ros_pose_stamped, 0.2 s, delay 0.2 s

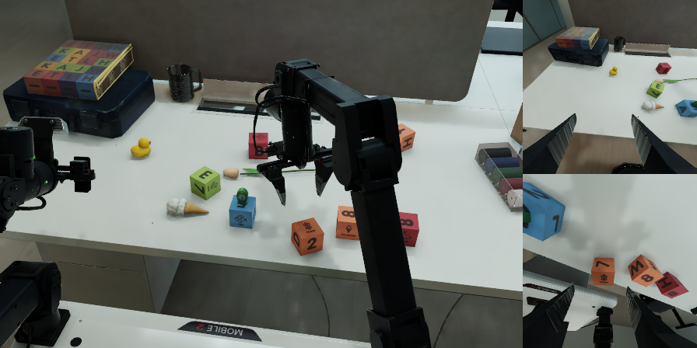R 319 -108 107, -19 -12 -97, 52 -86 0, 74. L 213 324 196, 89 9 -45, 10 -99 0, 75. Camera -461 -166 762, 78 14 -61, 17 -98 0
right_pose: {position: {x: 0.3187, y: -0.1085, z: 0.1068}, orientation: {x: 0.957, y: 0.266, z: -0.110, w: 0.031}}
right_gripper: {position: 0.0741}
left_pose: {position: {x: 0.2130, y: 0.3243, z: 0.1963}, orientation: {x: -0.851, y: -0.043, z: -0.522, w: 0.026}}
left_gripper: {position: 0.0747}

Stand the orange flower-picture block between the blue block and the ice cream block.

right_pose: {position: {x: 0.3115, y: -0.1125, z: 0.0885}, orientation: {x: 0.954, y: 0.263, z: -0.141, w: 0.037}}
right_gripper: {position: 0.0753}
left_pose: {position: {x: 0.2131, y: 0.3243, z: 0.1961}, orientation: {x: -0.851, y: -0.044, z: -0.523, w: 0.026}}
left_gripper: {position: 0.0751}
